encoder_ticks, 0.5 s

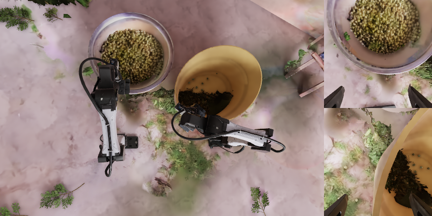R joints 74 83 87 -76 18 18, 131 -31 234, 38 22 -90, 77 -61 18, 88. L joints 3 77 99 -85 6 6, 275 309 308, 47 -7 -88, -8 -100 4, 92. Camera 5 202 1283, 15 -10 -98, -2 -99 10
2894,2992,3042,1188,2253,2248,88,2080,2922,3178,1080,2113,2116,92

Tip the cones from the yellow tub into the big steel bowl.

2875,2944,3169,1086,2291,2310,91,1932,2950,3205,1074,2071,1999,92
